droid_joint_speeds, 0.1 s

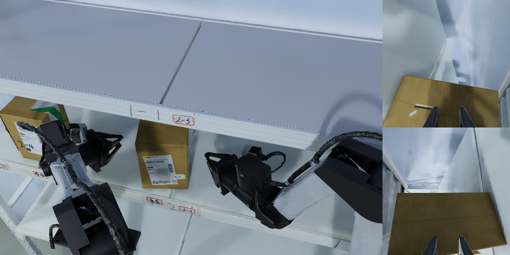R joints 63 103 32 57 14 87, 238 71 124, 64 74 -22, -6 -24 -97, 25. L joints 47 39 16 -26 62 -40, 220 327 141, 86 -38 -35, 29 -22 93, 24. Camera -338 -34 828, 68 19 -71, 26 -97 0

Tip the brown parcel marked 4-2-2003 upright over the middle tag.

[-0.01, 0.37, 0.46, -0.25, 0.01, -0.04, 1.00, -0.38, -0.18, -0.16, 0.05, -0.27, -0.26, 1.00]
